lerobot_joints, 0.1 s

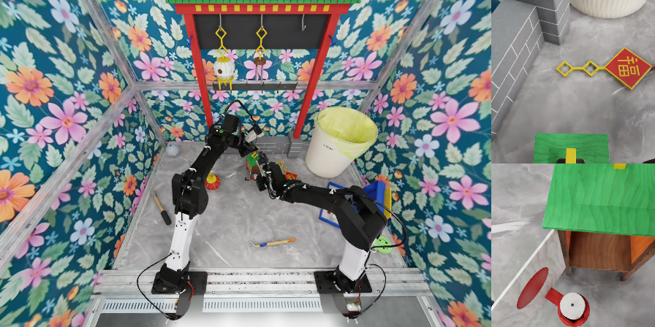R joints 37 109 67 3 10 7, 430 -16 88, 70 33 -63, 43 -90 1, 26. L joints -20 135 137 -51 38 37, 519 11 201, 27 -74 -61, -94 -33 -1, 5. Camera -46 62 799, 62 0 -78, 0 -100 0
{"right_j1.pos": 37.0, "right_j2.pos": 109.1, "right_j3.pos": 67.5, "right_j4.pos": 3.4, "right_j5.pos": 9.6, "right_j6.pos": 7.4, "right_grip.pos": 29, "left_j1.pos": -19.6, "left_j2.pos": 135.3, "left_j3.pos": 136.6, "left_j4.pos": -50.5, "left_j5.pos": 38.1, "left_j6.pos": 37.0, "left_grip.pos": 5}

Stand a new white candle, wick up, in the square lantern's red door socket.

{"right_j1.pos": 45.4, "right_j2.pos": 104.6, "right_j3.pos": 60.5, "right_j4.pos": 5.9, "right_j5.pos": 32.3, "right_j6.pos": 22.7, "right_grip.pos": 15, "left_j1.pos": -19.6, "left_j2.pos": 136.6, "left_j3.pos": 139.4, "left_j4.pos": -53.4, "left_j5.pos": 37.4, "left_j6.pos": 37.0, "left_grip.pos": 0}
